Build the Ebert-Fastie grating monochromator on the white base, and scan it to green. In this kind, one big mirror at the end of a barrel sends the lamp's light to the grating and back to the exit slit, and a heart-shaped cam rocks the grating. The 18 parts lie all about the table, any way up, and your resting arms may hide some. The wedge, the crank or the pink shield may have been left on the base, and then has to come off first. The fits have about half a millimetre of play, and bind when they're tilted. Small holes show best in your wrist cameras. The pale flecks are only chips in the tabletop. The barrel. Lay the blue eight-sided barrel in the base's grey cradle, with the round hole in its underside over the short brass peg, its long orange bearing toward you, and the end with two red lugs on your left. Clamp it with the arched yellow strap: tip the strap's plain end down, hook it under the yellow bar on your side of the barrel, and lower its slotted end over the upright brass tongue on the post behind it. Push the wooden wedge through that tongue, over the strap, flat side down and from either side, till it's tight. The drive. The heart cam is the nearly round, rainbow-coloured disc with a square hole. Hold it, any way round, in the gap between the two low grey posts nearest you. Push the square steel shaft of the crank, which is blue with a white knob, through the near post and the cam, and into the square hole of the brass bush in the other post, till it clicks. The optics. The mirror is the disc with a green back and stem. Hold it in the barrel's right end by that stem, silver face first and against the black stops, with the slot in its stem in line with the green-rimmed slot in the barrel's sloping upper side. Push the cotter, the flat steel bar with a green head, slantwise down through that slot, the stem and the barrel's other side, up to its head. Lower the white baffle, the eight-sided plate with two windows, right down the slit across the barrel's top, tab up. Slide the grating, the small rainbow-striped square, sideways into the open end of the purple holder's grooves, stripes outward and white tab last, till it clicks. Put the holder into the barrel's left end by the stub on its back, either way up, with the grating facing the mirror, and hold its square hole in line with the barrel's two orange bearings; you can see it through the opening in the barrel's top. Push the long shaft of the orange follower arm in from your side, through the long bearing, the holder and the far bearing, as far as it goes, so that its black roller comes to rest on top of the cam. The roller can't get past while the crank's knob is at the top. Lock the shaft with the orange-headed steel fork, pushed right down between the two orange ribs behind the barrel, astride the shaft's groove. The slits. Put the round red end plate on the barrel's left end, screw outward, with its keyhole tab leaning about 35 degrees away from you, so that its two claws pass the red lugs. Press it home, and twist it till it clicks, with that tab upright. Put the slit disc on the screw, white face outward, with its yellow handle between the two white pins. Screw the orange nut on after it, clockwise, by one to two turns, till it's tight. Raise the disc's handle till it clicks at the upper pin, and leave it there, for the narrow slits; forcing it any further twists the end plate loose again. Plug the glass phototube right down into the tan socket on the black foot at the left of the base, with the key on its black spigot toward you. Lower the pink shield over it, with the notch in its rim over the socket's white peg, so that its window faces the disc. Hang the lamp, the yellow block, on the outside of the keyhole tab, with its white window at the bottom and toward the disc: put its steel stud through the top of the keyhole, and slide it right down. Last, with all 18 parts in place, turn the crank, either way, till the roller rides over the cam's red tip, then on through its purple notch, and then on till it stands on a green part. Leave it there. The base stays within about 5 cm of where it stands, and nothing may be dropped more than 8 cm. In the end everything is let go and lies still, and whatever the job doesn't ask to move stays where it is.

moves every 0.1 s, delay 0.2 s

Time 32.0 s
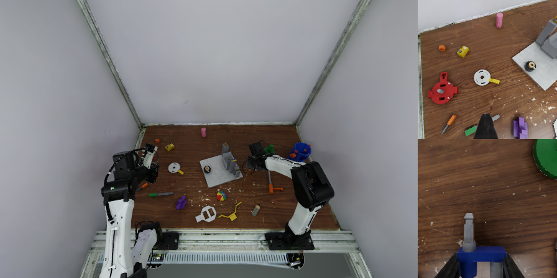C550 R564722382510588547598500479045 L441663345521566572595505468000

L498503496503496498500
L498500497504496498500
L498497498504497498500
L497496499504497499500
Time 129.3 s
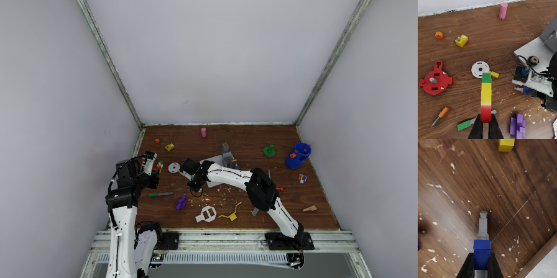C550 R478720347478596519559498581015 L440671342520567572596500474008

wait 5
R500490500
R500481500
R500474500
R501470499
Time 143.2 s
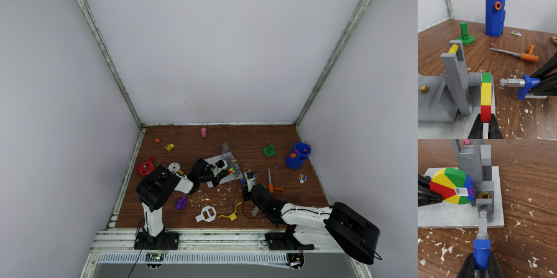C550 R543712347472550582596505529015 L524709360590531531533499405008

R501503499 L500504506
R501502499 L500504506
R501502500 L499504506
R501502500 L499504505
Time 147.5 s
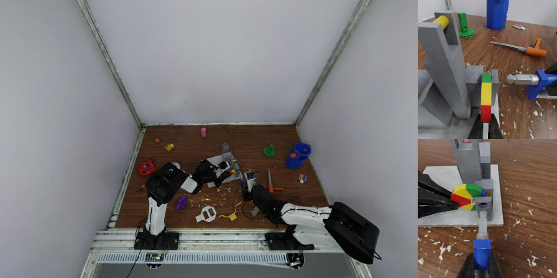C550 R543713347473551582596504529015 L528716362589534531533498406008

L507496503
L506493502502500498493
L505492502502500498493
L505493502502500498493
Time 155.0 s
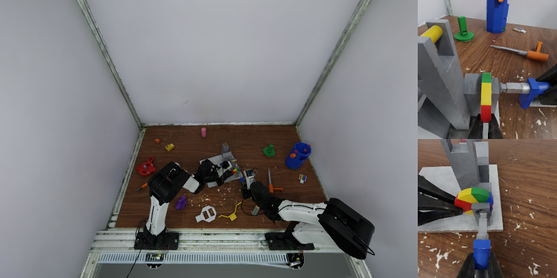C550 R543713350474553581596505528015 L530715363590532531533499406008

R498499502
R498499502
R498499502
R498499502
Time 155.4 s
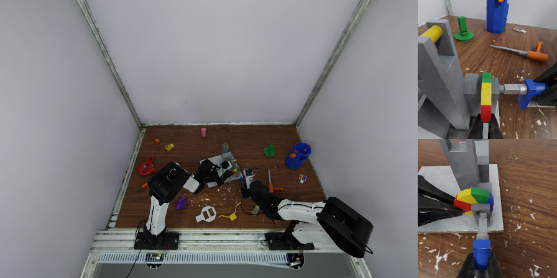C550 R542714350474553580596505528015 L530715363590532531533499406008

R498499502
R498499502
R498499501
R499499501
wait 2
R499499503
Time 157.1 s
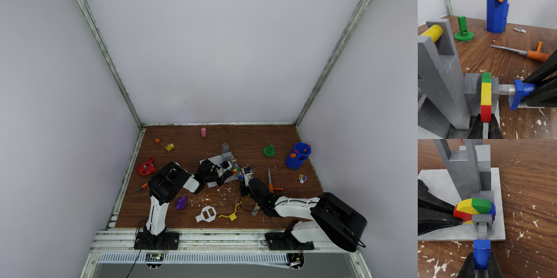C550 R541714354473553580596505529015 L530715363590532531533499406008

L500500500500500500514
L500500500500500500507
L500500500500500501505
hold
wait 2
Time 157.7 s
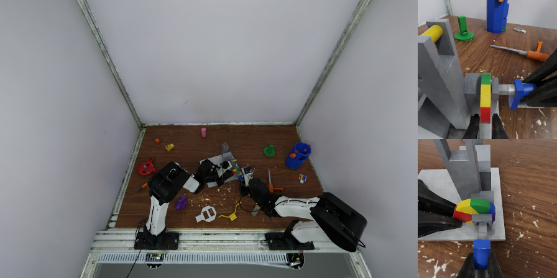C550 R541714354473553581596505529015 L530715363590532531533499406015

hold
hold
hold
hold
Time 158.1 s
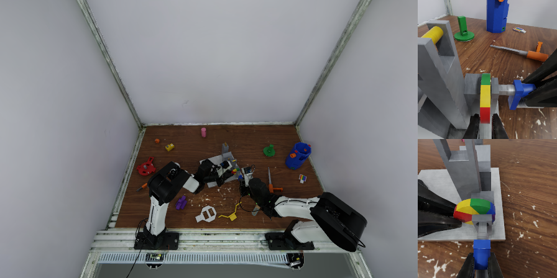C550 R541714354473553581596505529015 L530715363590532531533499406015

hold
hold
hold
hold
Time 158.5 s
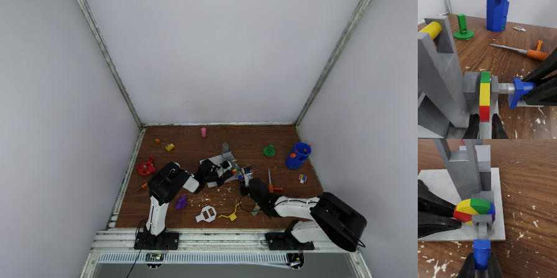C550 R541714354473553581596505529015 L530715362589533531533499406015

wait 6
R499500502
R499500504
R499500506
R498500506
R499500504
R499500502
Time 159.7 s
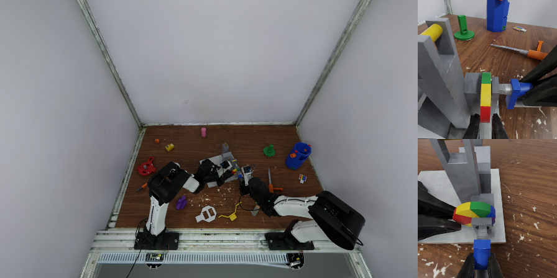C550 R541714355473553581596505529015 L530715363589533531533499406015

R500500501
hold
R500500502502500500490
R499500504503499500490
R499500506
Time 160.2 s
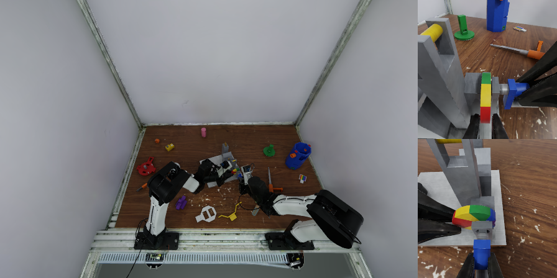C550 R540714356473552581596505529015 L530715363589533531533499406015

R499499506
R499499505
R498499506
R498498508
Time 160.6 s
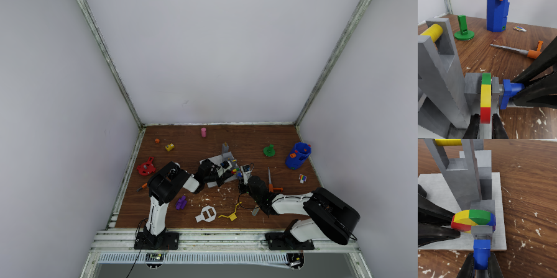C550 R540714357472551581595504530015 L530715363589533531533499406015

R498498508
R499499505
R499498505
R499498504
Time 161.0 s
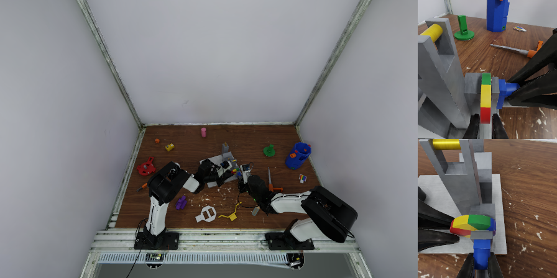C550 R539714358472551581595504530015 L530715363589533531533499406015

R499498504
R499498504
R499499504
R499498504
R499498504
R499498504
R499498504
R499498504
R499498504
R499498504
R499498502500500500514
R500498500500500500510
R501499497499500500507
R503503491
R505505489497499498500
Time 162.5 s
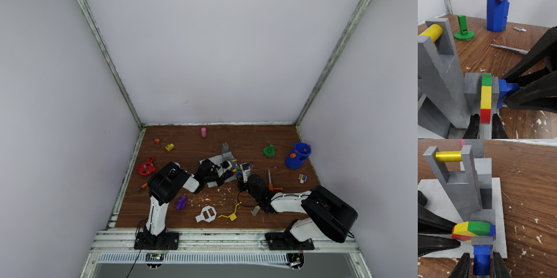C550 R539712360471549582595505530026 L530715363589533531533499406015

R505507490497499498500
R506512492496499497500
R505515492495499496500
R504515493495499496500
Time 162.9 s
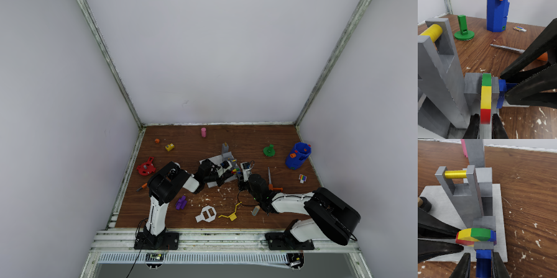C550 R539710360471547583595506530025 L530715363589533531533499406015

R504515494496499496500
R503515495496500496500
R503514495496500497500
R503512495496500497500
R503510495497500498500
R503510495497500498500
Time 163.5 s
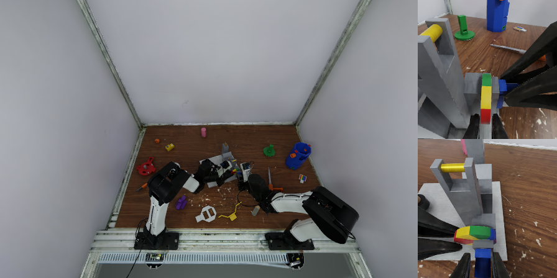C550 R539711360471548583595505530025 L530715363589533531533499406015

R503510495497500497500
R503511494496500497500
R503511494496500497500
R504511494496500497500
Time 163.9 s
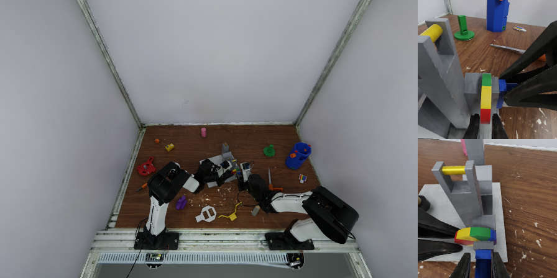C550 R539711360471547583595506530025 L530715363589533531533499406015

R504511494496500497500
R503511494496500497500
R503511494496500497500
R503511494496500497500
R504511494496500497500
R507506486496500497500 L491497497
R510501479496500497500 L483494494
R513496472497500497500 L475493489
R515497467496500497500 L470495487
R522496474494503496500 L467494494498499501500
R530494484493507494500 L465492500497497502500
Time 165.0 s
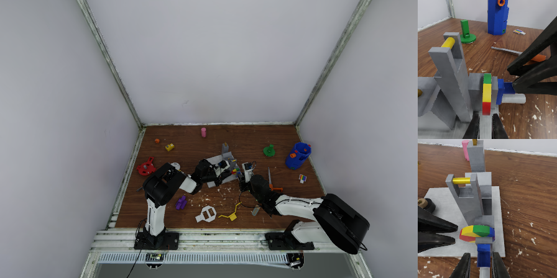C550 R540705357470545584595506531025 L526712362589531533534500406015

R529497490492508494500 L471495502496497503500
R532497500492509494500 L470498505494496505500
R535496508493510494500 L468502506492494507500
R538495512493511495500 L464502509491492508500
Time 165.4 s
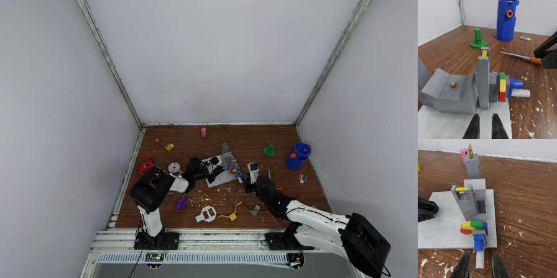C550 R545698353473545585596506527025 L517704365588528538539503408015

R536492511494509496500 L462499510491491507500
R534491510495508496500 L461498510491490507500
R533492509495507496500 L461497511490489507500
R533492508495507497500 L461495509490489507500
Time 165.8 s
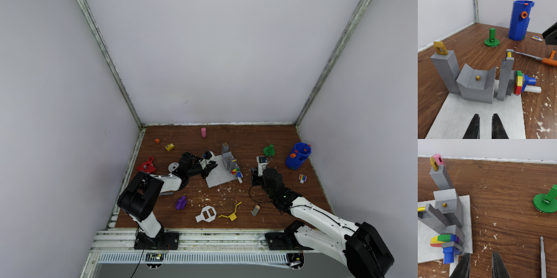C550 R557693360487547587599505512025 L506698369583532546548502412015

R534492508495507497500 L460494507490488507500
R534492507495506498500 L459496505490488507500
R534492506496506498500 L458497501489488507500
R535493505496506498500 L457497499489488507500
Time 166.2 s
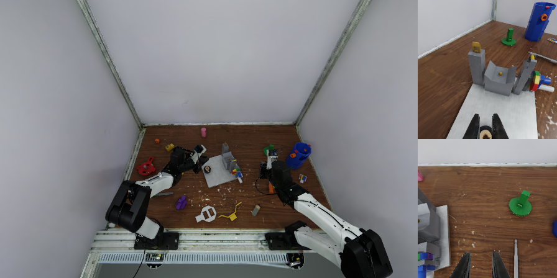C550 R570688365499548588600503499025 L494691374576536555558501419015

R534494504496506498500 L457497496489488507500
R534495504495505498500 L458496492489488507500
R534496503495505499500 L458497488488488506500
R534498503495505499500 L458498486488488506500
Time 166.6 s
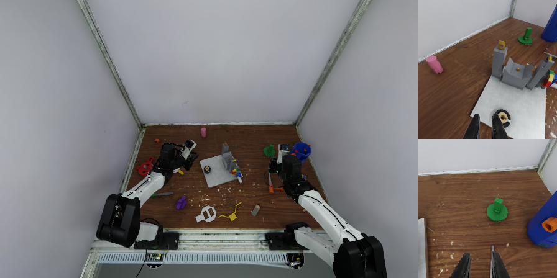C550 R584683369510548587599502487025 L481684375566541563569501427015

R534500501495505499500 L459499482487487506500
R535500500496505499500 L460499479487487505500
R535500500496505499500 L461500476487488505500
R534502500496505500500 L461501472487487505500
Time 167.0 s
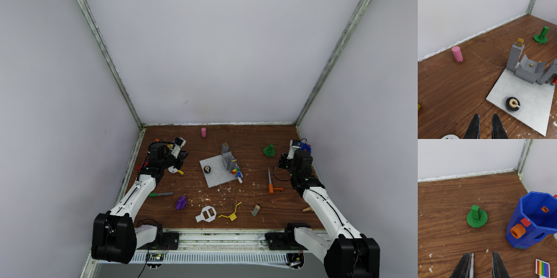C550 R598680371520548585597501476025 L468678372555546570578501437015

R533504500497504500500 L463502469487487504500
R533506500497504500500 L466502467487488504500
R528511501498503500500 L468503464486488504500
R522513504499502500500 L470505462486488504500
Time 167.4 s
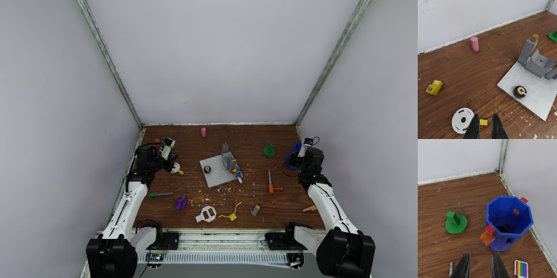C550 R612679372530549582594500466025 L456672366543551574586501449015

R517514506500500500500 L473507462486489503500
R510513504 L480511469487491502500
R505514506 L485514472487493501500
R499514507 L489515474488494501500
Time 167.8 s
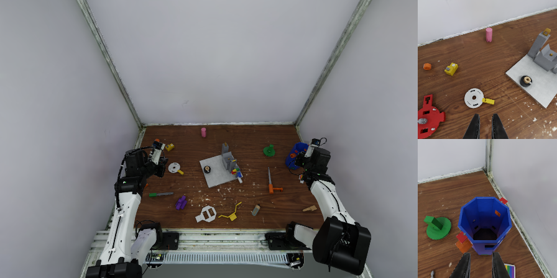C550 R621682373535550579592499461025 L447668356531556577592502461015

R498516508498497501500 L490514475489494501500
R498515506 L491511478491495501500
R498512505 L492510482492495500500
R497510504 L493510485492496500500
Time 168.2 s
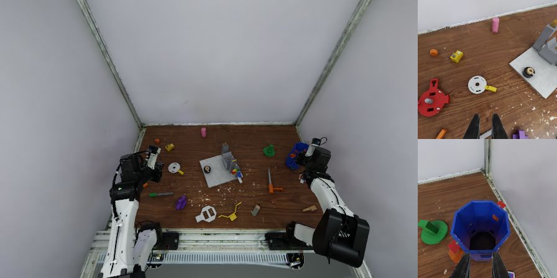C550 R623684375535549580592499461025 L443669349526561575594501467015

R497509503 L495510486492496500500
R497509503 L495509487493497500500
R497509503 L494509487493497500500
R497508503 L494508488493497500500
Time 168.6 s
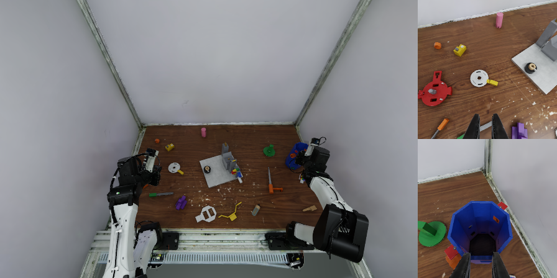C550 R624685377535549580592499461025 L441669346522563575595501470015

R497507502 L497508491494498500500
R497506501 L499507493495499500500
R496506500 L499509495495499499500
R496506500 L500509495495499499500
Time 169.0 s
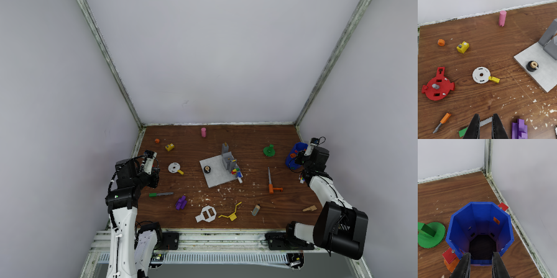C550 R624686378535549580592499461025 L440668343520563575596502473015

R496506499 L500509496494499499500
R496506499 L500509496494499499500
R496506499 L500509496494500499500
R496506499 L499509496494500499500
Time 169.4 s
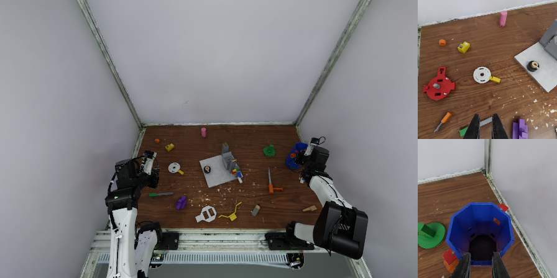C550 R624686378535549580592499461025 L440668343519563575596503473015

R496506499 L500509497495500499500
R497506499 L501508497495500499500
R497506499 L500508497495500499500
R498506499 L500508497495500499500
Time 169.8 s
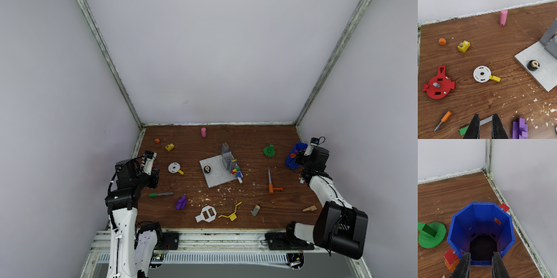C550 R624686378534549580592499462025 L440669343519563575596503473015

R498506499 L500508497495500499500
R498506498 L500508497495500499500
R498506498 L501508497495500499500
R498506498 L500507498495500499500
R498506498 L500507498496500499500
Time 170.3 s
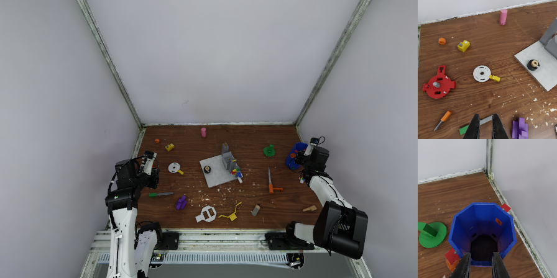C550 R624686378533549581593499462025 L440669343519564575596502473015

R498506498 L500506498496500499500
R498505498 L500506498496500499500
R498506498 L500506498496500499500
R499505498 L500506498497500499500
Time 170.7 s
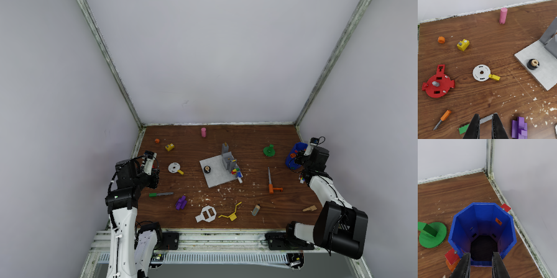C550 R624686378533549581593499462025 L440669343519564574596502473015

R499505498 L500505498497500499500
R499505498 L500505498497500499500
R499505498 L500505498497500499500
R499505498 L500505498497500499500
R499505498 L501506498497500499500
R499505498 L501505499497500499500
R499505498 L501505499
R499505498 L501504499
R499505498 L501504499
R499505498 L501503499
R499505498 L501503499
R499505498 L501503499
R499505499 L501503500
R499505498 L501503500
R499505498 L501503500
R499504498 L501502500
